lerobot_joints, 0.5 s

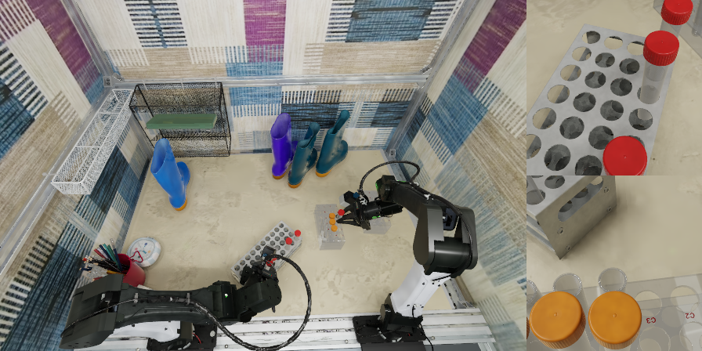R joints -9 104 67 -57 -56 -93, 320 -212 106, 7 82 -57, 99 -12 -5, 15. L joints -81 67 29 -8 -45 -33, 162 43 125, 77 -39 -51, -46 -89 -2, 20. Camera -107 58 887, 63 -1 -78, -3 -100 -1
{"right_j1.pos": -9.0, "right_j2.pos": 103.7, "right_j3.pos": 67.0, "right_j4.pos": -57.5, "right_j5.pos": -55.6, "right_j6.pos": -92.6, "right_grip.pos": 16, "left_j1.pos": -81.4, "left_j2.pos": 66.6, "left_j3.pos": 29.3, "left_j4.pos": -7.5, "left_j5.pos": -45.1, "left_j6.pos": -33.2, "left_grip.pos": 22}

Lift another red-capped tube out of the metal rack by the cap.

{"right_j1.pos": -8.5, "right_j2.pos": 105.4, "right_j3.pos": 65.6, "right_j4.pos": -53.7, "right_j5.pos": -54.3, "right_j6.pos": -91.6, "right_grip.pos": 30, "left_j1.pos": -81.3, "left_j2.pos": 61.9, "left_j3.pos": 44.0, "left_j4.pos": -27.9, "left_j5.pos": -45.0, "left_j6.pos": -33.1, "left_grip.pos": 17}
